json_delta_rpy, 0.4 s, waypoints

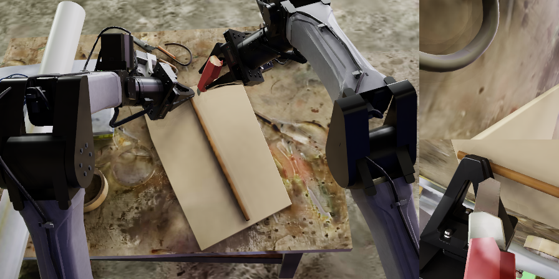R 488 83 97, -9 81 -57, -85 -37 -39, 31. L 514 135 17, 43 -65 -62, 33 -53 78, 0. Camera -19 13 720, 51 9 -86, 4 -100 -8

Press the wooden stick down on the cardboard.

{"right": {"position": {"x": -0.4, "y": 2.6, "z": -2.7}, "rotation": {"roll": -0.5, "pitch": 0.4, "yaw": -0.3}, "grip": 0.00}, "left": {"position": {"x": -3.5, "y": 4.9, "z": -10.1}, "rotation": {"roll": 0.7, "pitch": 1.2, "yaw": 0.1}}}
